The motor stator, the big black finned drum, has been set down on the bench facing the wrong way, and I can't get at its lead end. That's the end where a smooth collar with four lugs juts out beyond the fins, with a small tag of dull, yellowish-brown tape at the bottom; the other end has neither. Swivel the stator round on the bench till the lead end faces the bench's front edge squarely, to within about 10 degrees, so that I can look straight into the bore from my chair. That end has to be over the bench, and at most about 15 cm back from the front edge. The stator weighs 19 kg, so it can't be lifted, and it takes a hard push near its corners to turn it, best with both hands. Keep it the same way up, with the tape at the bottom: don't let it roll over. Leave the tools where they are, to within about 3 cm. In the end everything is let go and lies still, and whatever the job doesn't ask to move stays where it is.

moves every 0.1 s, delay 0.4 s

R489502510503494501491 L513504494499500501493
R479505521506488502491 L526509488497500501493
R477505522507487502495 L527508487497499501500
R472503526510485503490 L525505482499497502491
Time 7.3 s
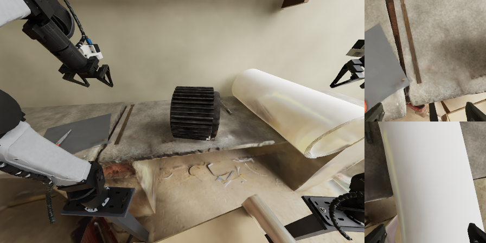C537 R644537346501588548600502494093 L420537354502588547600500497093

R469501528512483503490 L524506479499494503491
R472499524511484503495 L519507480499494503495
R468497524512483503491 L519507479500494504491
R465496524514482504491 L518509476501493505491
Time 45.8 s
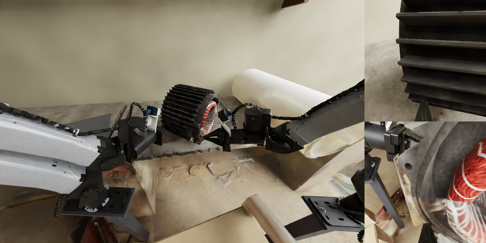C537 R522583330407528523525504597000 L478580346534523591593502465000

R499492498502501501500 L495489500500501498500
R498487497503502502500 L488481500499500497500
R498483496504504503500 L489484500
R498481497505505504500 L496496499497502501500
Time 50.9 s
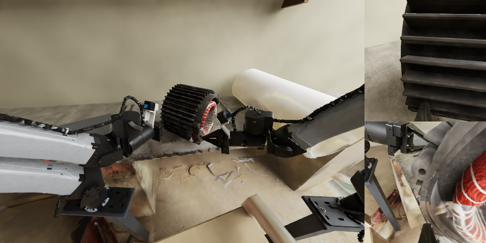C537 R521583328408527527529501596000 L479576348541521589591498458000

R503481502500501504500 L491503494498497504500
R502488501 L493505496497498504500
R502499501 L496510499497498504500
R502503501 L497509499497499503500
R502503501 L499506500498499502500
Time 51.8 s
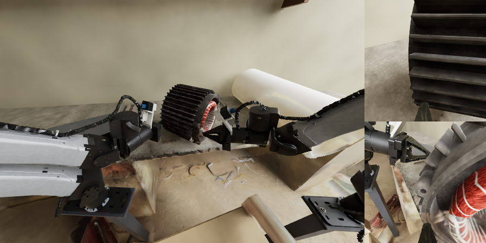C537 R521577328407522528529500596000 L477575346538522590592500461000

hold
hold
hold
hold
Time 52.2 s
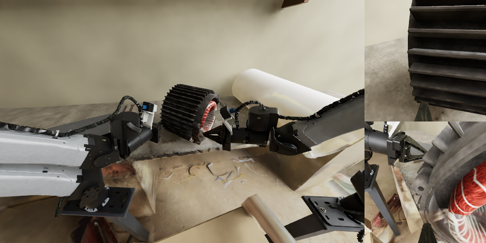C537 R521578329407523528529501596000 L476577346537524590592501461000

R498500502 L501498502500501499500
R497501503 L502497503500502498500
R493501505 L505497504501502498500
R489501508 L507496506502502497500
R487501508 L508494506503502497500
R488503508 L508490507504502496500
R490508504 L506489506504502496500
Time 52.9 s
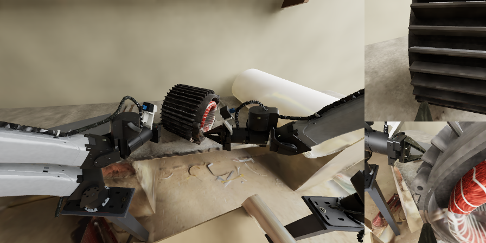C537 R521578329407523528530501596000 L476577346537525590592501462000

R490510502 L505485505504502495500
R488511500499499498500 L504486505504501496500
R486511499 L504488505503501497500
R486511498499498498500 L504488506503501498500
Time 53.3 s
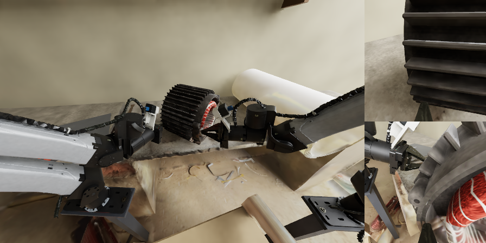C537 R519576330407522529530501596000 L477580348537526589592502461000

R485511496499497498500 L504488506503501498500
R462514509499511497500 L500487515503505497500
R440517523500524497500 L496486524503510497500
R442516523500523497500 L498485523503509497500
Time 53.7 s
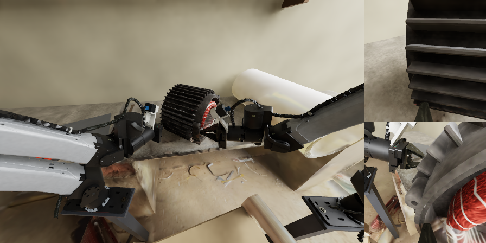C537 R518577331407522529530501596000 L477579349537525590592501462000

R500500500500500500500 L500500500500500500500
R500500500500500500500 L500500500
R512499494 L509497490
R508495497 L499497498
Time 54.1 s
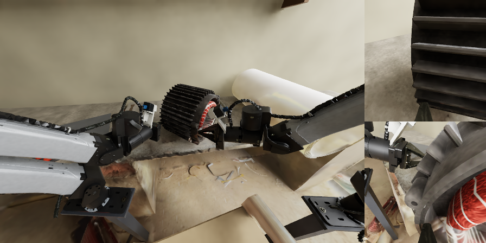C537 R517578330409524533535502594000 L475580350539526588592500460000

R500494498501498502500 L496499501
R498499496 L497499500
R498499497 L497499500
R498499497 L497499500
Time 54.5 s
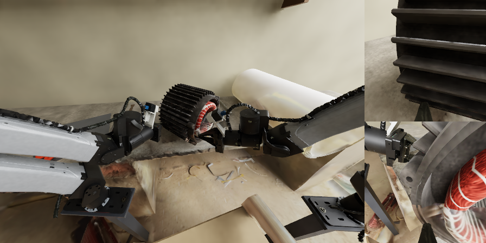C537 R517580330410527535537502593000 L476581350540527588591500459000

R498499498 L498498500
R499499498 L499497501
L499497501
L500497501
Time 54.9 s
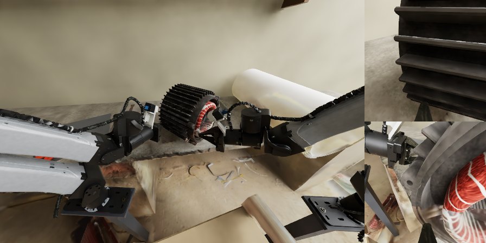C537 R517579329410527534536502593000 L476581350539527588591501459000

hold
hold
hold
hold
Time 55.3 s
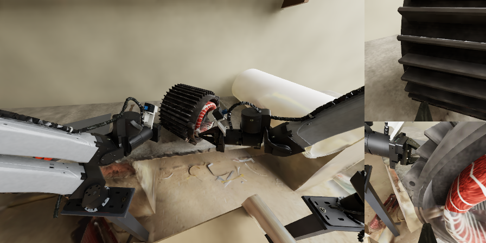C537 R516579329410526534535503593000 L475581350539527588592500460000

R500497496502502501500 L497496499500503500500
R500491493504504503500 L494492498500506500500
R500491494503504503500 L492490496500510500500
R500490497503503503500 L495495493498513502500
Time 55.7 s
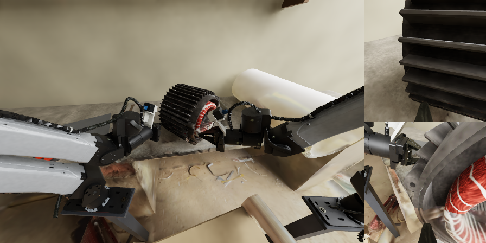C537 R516579329409525534535502593000 L475580350539526588592500460000

R501489503502503503500 L502506492496513505500
R501491504502503502500 L508514491494511506500
R501492503502503502500 L510515492495509506500
R501493503501503501500 L507511494496506504500
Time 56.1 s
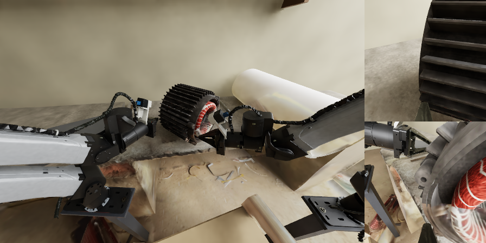C537 R516579326409525534535502594000 L471574352540520590592497460000

R501494502 L506508496497505504500
R500496501 L505508497497504503500
L504506498498503503500
L503502499
